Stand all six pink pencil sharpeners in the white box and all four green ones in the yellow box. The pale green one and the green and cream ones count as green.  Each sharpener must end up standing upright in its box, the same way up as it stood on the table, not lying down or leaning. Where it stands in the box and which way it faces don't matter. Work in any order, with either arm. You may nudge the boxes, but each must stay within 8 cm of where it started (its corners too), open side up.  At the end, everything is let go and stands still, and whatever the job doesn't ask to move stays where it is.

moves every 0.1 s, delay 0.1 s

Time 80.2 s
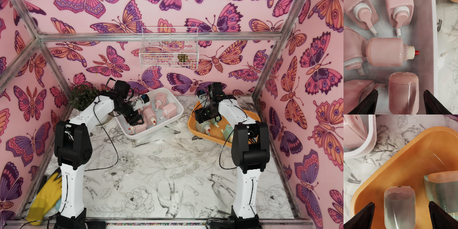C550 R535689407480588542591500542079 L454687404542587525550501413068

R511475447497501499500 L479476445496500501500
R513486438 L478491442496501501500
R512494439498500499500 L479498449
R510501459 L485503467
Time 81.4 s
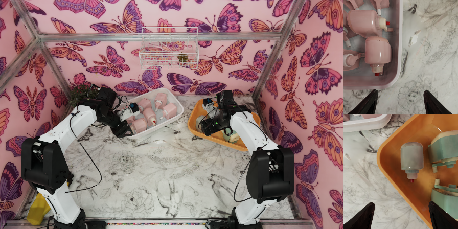C550 R539681383481589541591500542079 L445681382541588523550499414068

R501502500 L500502498
hold
hold
hold
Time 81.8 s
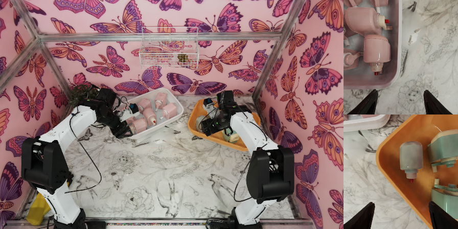C550 R539681383481589541591500542079 L445681381541588523550499413068

hold
hold
hold
hold
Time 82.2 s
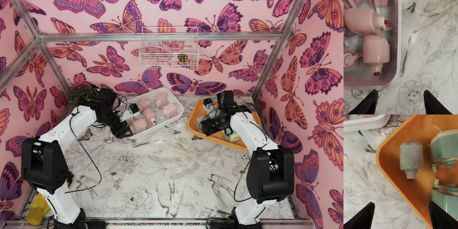C550 R539681383481589541591500542079 L445681381542588522549499413068

hold
hold
hold
hold
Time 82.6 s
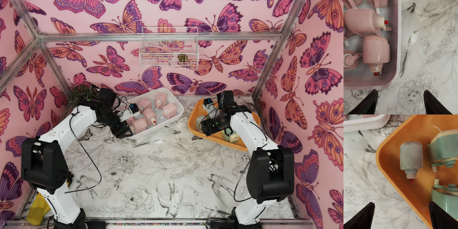C550 R539681383481589541591500542079 L445681381542588522549499413068

hold
hold
hold
hold
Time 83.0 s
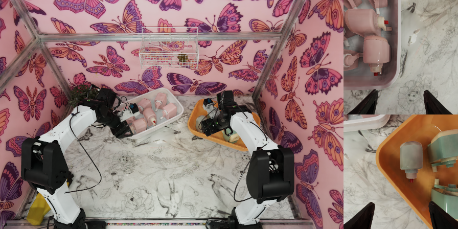C550 R539681383481589541591500542079 L445681381542588522549499413068

done
